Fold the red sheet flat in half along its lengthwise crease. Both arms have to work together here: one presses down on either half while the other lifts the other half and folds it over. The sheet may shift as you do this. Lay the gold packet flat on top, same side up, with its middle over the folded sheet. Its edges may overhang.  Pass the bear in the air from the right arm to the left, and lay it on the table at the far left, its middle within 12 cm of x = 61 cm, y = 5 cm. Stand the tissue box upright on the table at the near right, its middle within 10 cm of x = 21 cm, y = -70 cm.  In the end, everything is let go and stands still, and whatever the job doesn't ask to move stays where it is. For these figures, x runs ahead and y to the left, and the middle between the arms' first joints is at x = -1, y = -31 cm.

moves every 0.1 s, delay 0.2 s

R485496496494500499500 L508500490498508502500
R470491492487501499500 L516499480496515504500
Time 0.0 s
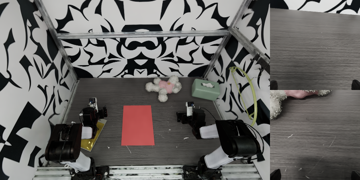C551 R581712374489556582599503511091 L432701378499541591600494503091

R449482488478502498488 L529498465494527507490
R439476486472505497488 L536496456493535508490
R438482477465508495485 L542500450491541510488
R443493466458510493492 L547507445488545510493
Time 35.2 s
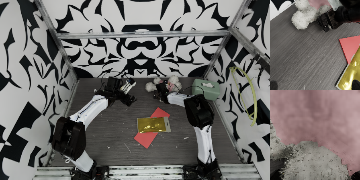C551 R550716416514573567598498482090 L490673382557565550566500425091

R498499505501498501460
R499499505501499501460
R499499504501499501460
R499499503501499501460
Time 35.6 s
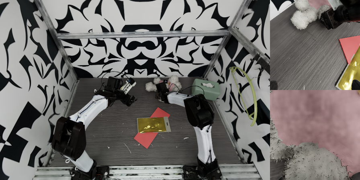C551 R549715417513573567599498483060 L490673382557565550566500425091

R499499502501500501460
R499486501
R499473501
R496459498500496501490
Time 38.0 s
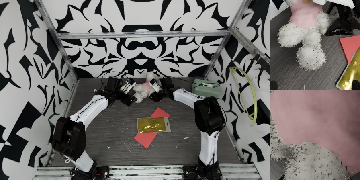C551 R528701403455576547574502567060 L489674382557565550566501425091

R497479501505499503490
R498490501502499502490
hold
R500505501
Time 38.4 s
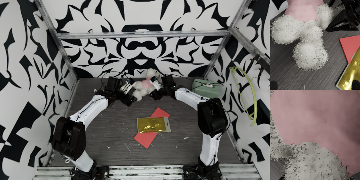C551 R527693403452573550573501569060 L489674382557565550566501425092

R500505501
R500505501
R500505501
R500505501
R500505501
R500504501
R500504501
R500504501
R500505500
R500505500
R500503500
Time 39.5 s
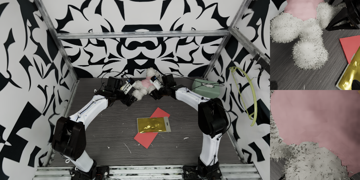C551 R527692403452572550573501569060 L489674382557565550566501425092

hold
hold
hold
L506507508
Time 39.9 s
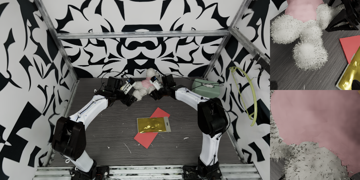C551 R527693404452573549573502569060 L489674382557565550566501425092

L513515515
L519522523
L521525527
L523520527503500498500
L523514526504500498500
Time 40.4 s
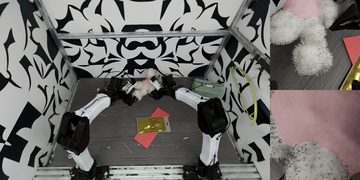C551 R527693404452572549573502569060 L492680387556567549566499425092

L521509523504500498500
L520507520504500498500
L518507516504500498500
L516508514503499498500
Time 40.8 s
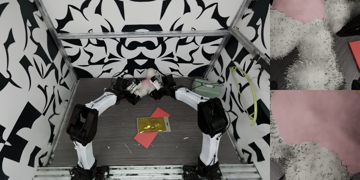C551 R527693404452572549573502569060 L498688393556567548566499425092

L512504510503499499500
L508500507
L506496505502499499493
L505495504502500498493
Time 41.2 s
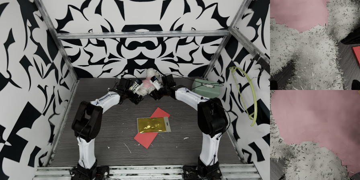C551 R527693404452572549573502569060 L501691396556567549566500425092

L505496503502500498460
L504499501501500499460
L503500501501500499460
L502500502501499499460
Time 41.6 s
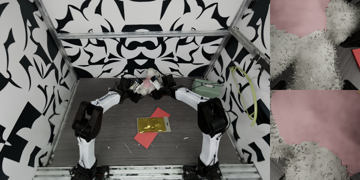C551 R527693404452572550573501569060 L502690397557566549566500425069

R500501498 L501500502501499499460
R500501498 L501500502501499499460
R499501498500500500533
R500501498500500500533
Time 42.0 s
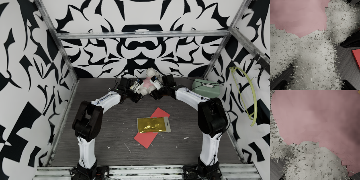C551 R527693404452572550573501569060 L502690397557566550566500425067

R500501498499501500528
R501503496 L500498499
R502504496 L501495499
R502504496 L501495499
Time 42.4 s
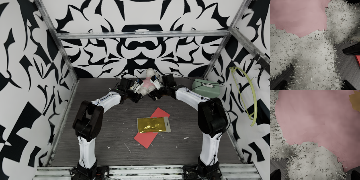C551 R527692405451571551573500569091 L502691398556566550567500426067

R502504496 L502494500
R502503496 L501494499
R502502497 L501495499
R506484494 L501495499
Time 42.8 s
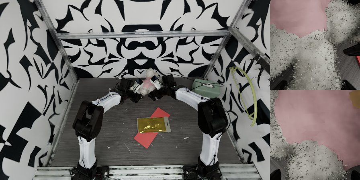C551 R527693404452571550573501568091 L502692398556566551567500426067

R510467490 L501495499
R518447486501500499500 L501495499
R521431484503499499500 L501495499
R538441492503497495500 L489499498
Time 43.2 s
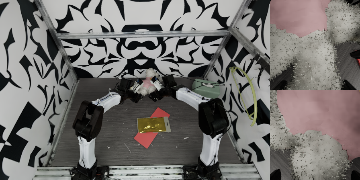C551 R529692401453574547573503568091 L502692398556566551567500426067

R552460497502494490500 L477503498
R571488501499491483494 L457505497500496500490
R582506502496488478494 L439502501501490500490
R586511502496486476493 L424497504503484500490
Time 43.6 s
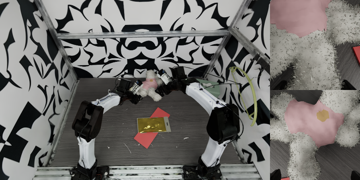C551 R541674400456574551573497568090 L500694396557566549566499425067

R586516504495484475500 L419493505504481499490
R585522503494482473494 L417493505504480499490
R586523503493482472500 L417495505504479499490
R588521503493482472494 L416497504503479500490
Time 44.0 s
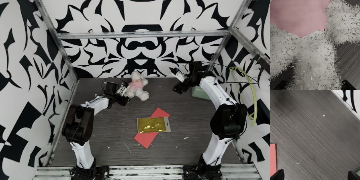C551 R569674403470583547566483573082 L476696395548567557577499437067

R590519504494483472500 L416499502502478500490
R590519504494483472494 L416500502501478500490
R588520503493484473500 L415500501501478500490
R578518503493485476500 L418502501501479500490
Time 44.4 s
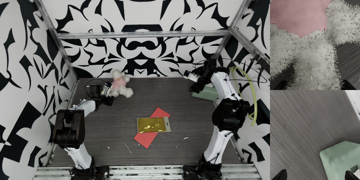C551 R597678406487590541551471581074 L449697396533566567590500456067

R568517502493486478500 L421505500501479500490
R551514500494488483500 L440517499501484500490
R538512499494490486500 L455530500500488499490
R522510499495493491500 L476542500498492499490
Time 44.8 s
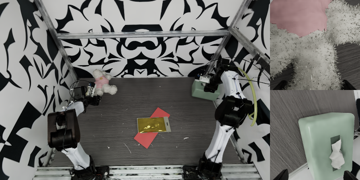C551 R622681408503593538535464586071 L423697396517565574597501476067

R512509499496495495500 L488548500497495498490
R507509498496497497500 L494540499497496499490
R505509498496498499500 L494530502499497499490
R505508498496499499500 L493517503501497500490
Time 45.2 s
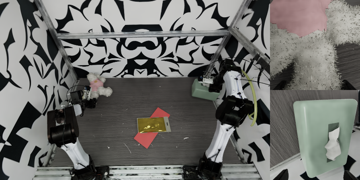C551 R628682409509593536527463589071 L416707396513565575598500482067

R505508499497499499500 L493512503501497500490
R504508498497499499500 L494510501499497499526
R503506498 L494511500498497499526
R502503498 L495513499497497499523
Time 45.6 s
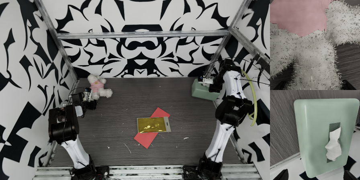C551 R629683409509593535525464590071 L416710397513564576598501482068

L496516495495497498500
L496517494494497498500
L496516494494497498500
L497511495495498499500
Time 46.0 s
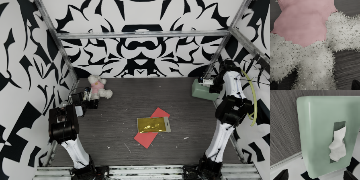C551 R629684408509594533525466591071 L415709398512562578598502483091

L498507496496498499500
L498503497
L498501499
hold
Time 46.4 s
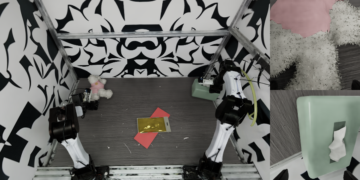C551 R629684408509594533525466591071 L415712397512565575599500484091

L499498501
L500498502
L500498502
L500498502
